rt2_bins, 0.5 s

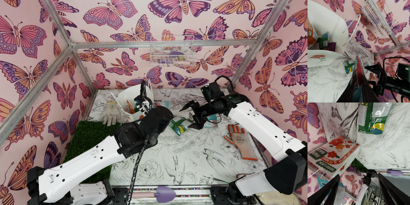R 310 -93 227, 17 61 -78, -72 -46 -52, 87. L 281 44 334, 86 -24 -44, 13 -75 65, 14. Camera -52 69 798, 64 0 -77, -1 -100 -1

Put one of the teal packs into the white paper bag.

0 131 113 104 130 97 116 38 131 155 167 145 144 135 227
